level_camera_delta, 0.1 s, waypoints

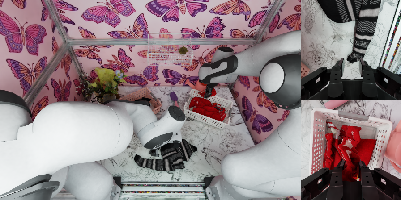R 360 731 654, 0 100 0, 28 0 96, 21. L 3 748 303, -27 96 1, 4 2 -100, 30. Camera 890, 0 77 64, 100 0 0

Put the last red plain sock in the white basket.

R518530518500505499479 L515531463498510505499
